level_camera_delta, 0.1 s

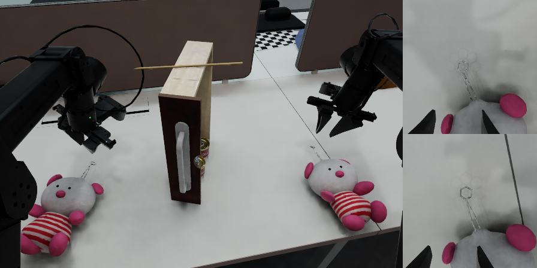R 325 482 517, -22 97 -1, 96 22 -15, 36. L -282 480 461, -20 98 9, 82 22 -53, 35. Camera 598, 0 69 73, 100 0 0

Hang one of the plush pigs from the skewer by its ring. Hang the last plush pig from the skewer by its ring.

R499524509501502494499 L497525505500497498499
